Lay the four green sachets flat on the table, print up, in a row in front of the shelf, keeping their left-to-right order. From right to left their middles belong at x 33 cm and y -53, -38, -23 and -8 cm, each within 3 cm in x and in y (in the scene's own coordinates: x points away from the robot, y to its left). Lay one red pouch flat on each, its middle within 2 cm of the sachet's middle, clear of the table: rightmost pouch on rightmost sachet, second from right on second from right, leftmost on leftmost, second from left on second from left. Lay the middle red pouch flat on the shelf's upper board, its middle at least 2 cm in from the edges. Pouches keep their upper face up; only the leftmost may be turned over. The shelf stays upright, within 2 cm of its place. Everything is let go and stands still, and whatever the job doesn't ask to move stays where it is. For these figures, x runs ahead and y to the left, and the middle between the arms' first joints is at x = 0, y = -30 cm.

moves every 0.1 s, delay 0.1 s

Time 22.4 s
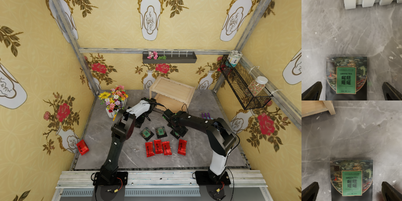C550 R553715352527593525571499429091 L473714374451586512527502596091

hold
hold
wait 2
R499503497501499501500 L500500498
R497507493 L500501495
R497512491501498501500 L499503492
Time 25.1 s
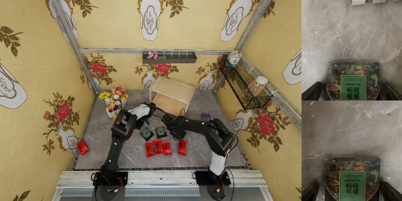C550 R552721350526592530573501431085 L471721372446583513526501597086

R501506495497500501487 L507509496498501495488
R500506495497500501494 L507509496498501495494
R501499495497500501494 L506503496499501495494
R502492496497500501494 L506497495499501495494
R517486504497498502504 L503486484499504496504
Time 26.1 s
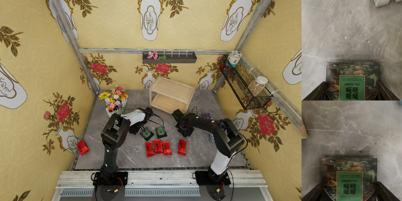C550 R570720354527593525574497432073 L464717356451586516541506591074

R511494518503477503500 L489498515504529497500
R501495515504482503500 L491506525504523498500
R495493513504488503500 L499506526504516498500
R495493510503492503500 L503504520505511499500
R495493508503495503500 L504501512504507499500
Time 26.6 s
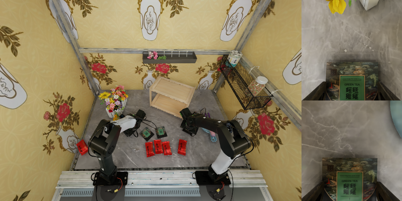C550 R576721357521593529585497448073 L459719358461587530565503576074

R497493506502496502500 L502500507502504500500
R497493506502497502500 L501498505
R497493505502497502500 L500497504
R497493505502498502500 L500497504
R497493504502499502500 L500497504
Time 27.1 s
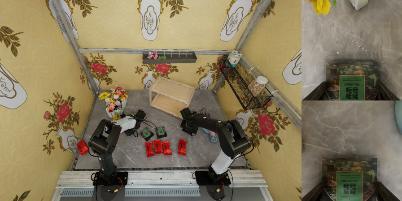C550 R576721358520593529587497450073 L460720359462587532568503573074

R498493504 L500497503
R499493504 L500497503
R499494504 L500497503
R499496503 L500497502
R499497503 L500497502
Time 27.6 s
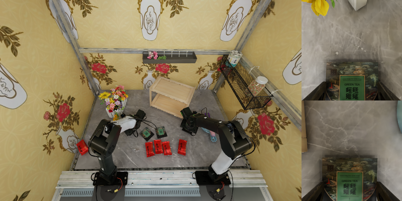C550 R575720358518593530587499451073 L460720359462587532568503573074

R499497503 L500497502
R499498502 L500497502
L500497502
L500497502
L500498501
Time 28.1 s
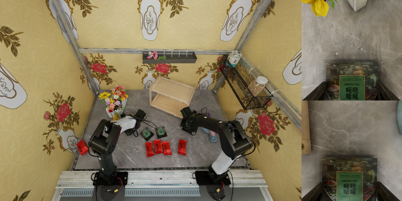C550 R575719359518593531587500451073 L460720359462587532568503573074

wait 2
R501504500 L500503500
R501508500 L500506499
R501508500500500500518 L499507499501500500517
R501508498500500499518 L499507498500500500517
R502508496499500499512 L498506496499500501511
R503507495 L497505494
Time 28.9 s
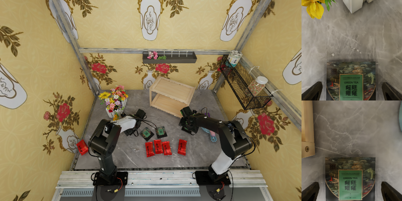C550 R574719360517593533587501451089 L460719361463586535568500573090

R503501493 L495499492
R502494492 L494493489
R494480481 L485481475
R486466473498499499500 L477471462499501502500
R463464465498494499500 L464468444499501503500
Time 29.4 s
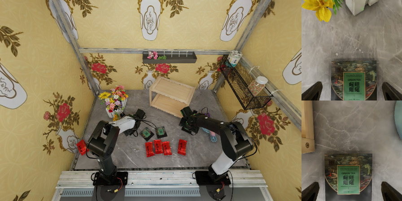C550 R573716358517593533587501451090 L459716358463586535568499573090

R448469462497490499500 L455471434498501504500
R438486465494483498500 L445480429497502505500
R436499471491479497500 L439486430497503506500
R438507484491474497500 L433494436496504507493
R436515491489470496500 L432500441495506507493
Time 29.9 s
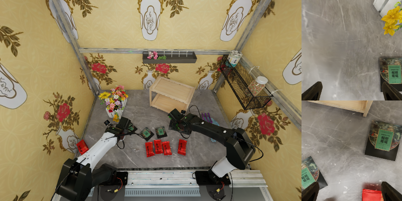C550 R548703348506593537596504473090 L439702336462583541567494574089

R442519498489468496500 L432506448494508506491
R446520504490467496500 L435510453494512505494
R458523506491471496500 L438512466495517503494
R467526505492475496500 L440513481496523502500
R480527500493482496500 L446512509501528503500
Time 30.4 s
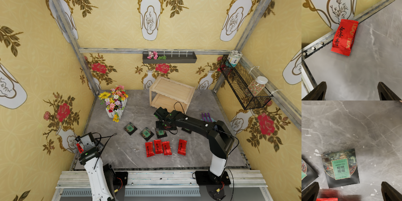C550 R526706351496595530600502507090 L404701310451582531554501584076

R488526497494487496500 L448510530505529505500
R493520496496492497500 L458508544508527507500
R494515497497494499500 L461503544510519510500
R494513497497496499500 L469496536511512511500
R495513497497496499500 L477494528511508510500
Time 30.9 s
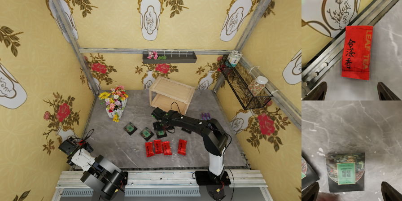C550 R523710352495596527598500518090 L389712313463586535570501571076

R496513497497497499500 L486492521509506508500
R496513497497497499500 L492493516507505505500
R497511497497498499500 L497496512506504503500
R498507498 L500498511505504501500
R498502499 L501499510505504501500
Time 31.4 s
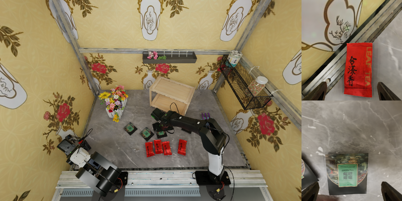C550 R522713351495597524598500520090 L384711317458581540572503569076

L501499510505504500500
L502500508504503500500
L502502505502502500500
L502502502
L502502500
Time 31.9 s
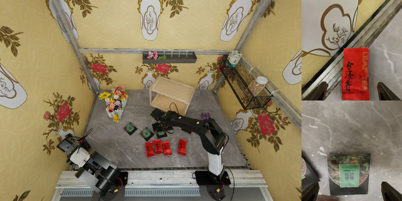C550 R521713351495597524598500521090 L383710319458579545574501567076

L502502500
L501501499
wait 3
R501505498
R501509496500499500500
R501515495
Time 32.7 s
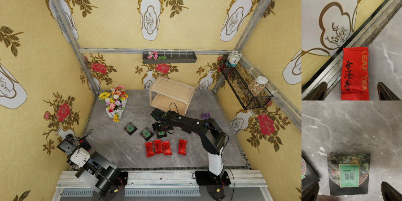C550 R521713351494597524598500521090 L384711319458579545574501567076

R502521494
R502523495
R501522497
R501519498
R501517498
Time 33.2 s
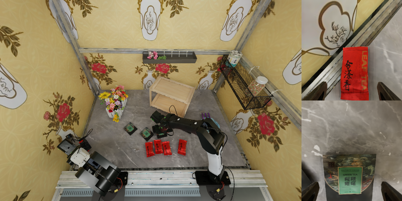C550 R521719350495597524598500522090 L384711319458579545574501567076

R501514498
R502512498
R502510498
R503508498
R503507497
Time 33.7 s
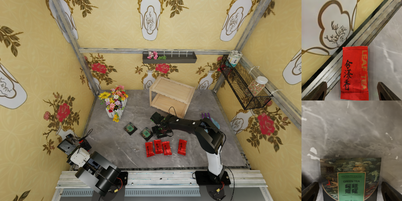C550 R521722350494597524598501522090 L384711319459579545574501567076

R503508497
R503508497
R504508497
R503508497500500499478
R503508497499500499478
R504508496499500499488
R504507496499500499493
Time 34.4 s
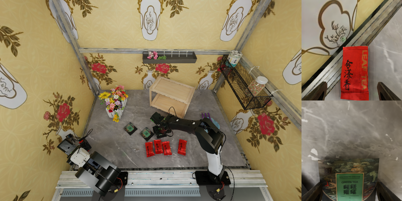C550 R521722351494597525598501522075 L384711319459579545574501567076

R504502496498500499494
R505497496498500499494
R514488501498500499504
R523479506498501499500
R535480513499502499500
R545480520
R540485520501502501500
R532490516
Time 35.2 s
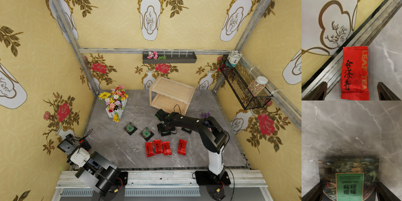C550 R531720355497597523598499518075 L384711319458579545574501567076

R517494510
R507495505502498502500
R502492503503498502500
R501492502502499502500
R501492502
